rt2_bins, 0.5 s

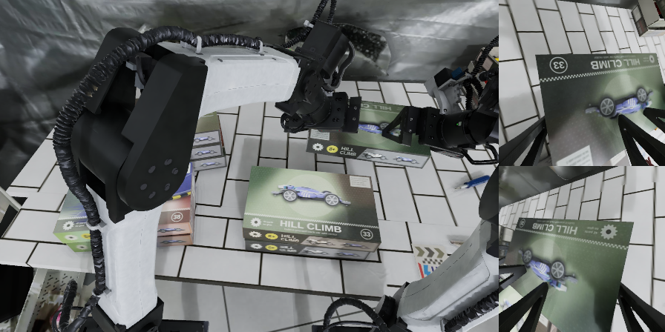R 360 -284 119, 57 36 -74, 11 -92 -37, 94. L 388 -134 123, 41 -46 -79, -34 -88 34, 94. Camera -90 7 558, 64 3 -77, 4 -100 -1

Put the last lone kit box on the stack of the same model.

0 89 154 147 128 129 133 0 90 159 148 127 128 134 0
